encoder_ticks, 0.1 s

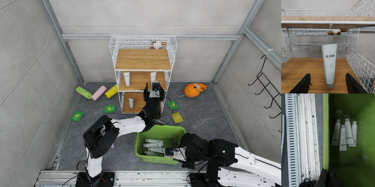R joints 66 48 46 -58 -6 -19, 70 -104 160, 11 50 -86, 99 -8 8, 3. L joints -52 109 69 56 -52 13, 415 -4 316, 98 3 17, 3 -100 0, 59. Camera -129 59 883, 65 1 -76, 1 -100 0
2795,2592,2569,1389,1981,1826,3,1459,3283,2831,2682,1458,2201,59

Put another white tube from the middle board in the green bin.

2795,2592,2569,1389,1981,1826,0,1502,3330,2892,2631,1523,2173,59
